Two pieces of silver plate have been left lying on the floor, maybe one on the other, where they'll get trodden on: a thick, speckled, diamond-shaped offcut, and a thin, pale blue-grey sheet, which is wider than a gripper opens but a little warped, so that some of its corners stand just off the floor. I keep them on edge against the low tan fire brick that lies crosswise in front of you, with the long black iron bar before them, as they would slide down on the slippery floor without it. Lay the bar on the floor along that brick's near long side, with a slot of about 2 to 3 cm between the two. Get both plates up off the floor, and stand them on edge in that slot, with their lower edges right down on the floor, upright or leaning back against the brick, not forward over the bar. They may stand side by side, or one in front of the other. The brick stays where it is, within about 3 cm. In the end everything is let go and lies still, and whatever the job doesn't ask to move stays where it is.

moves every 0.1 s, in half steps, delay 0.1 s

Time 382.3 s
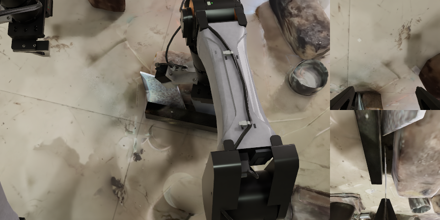C569 R526663319522597491523503597002 L435654353503599513499487599092

R488518501497500505499
R488518501
R490510507499500504514
R491500511501500504509
R494498521505500503506
R500476529513498500500
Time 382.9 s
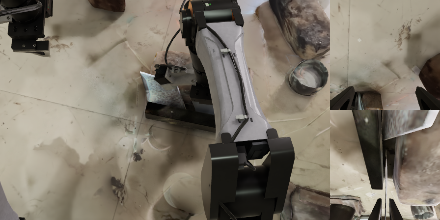C569 R525667319521597488523507597011 L435654353503599513499487599092

R504464534518498499500
R506466536518498499500
R510474535516500497500
R513476536515500496500
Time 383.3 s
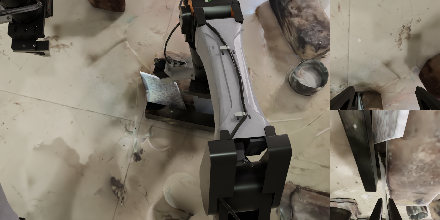C569 R525667324520598492522503597010 L435654353503599513499487599092

R512474528513500496500
R509472518512500497500
R509470510509500495500
R509470510509500495500
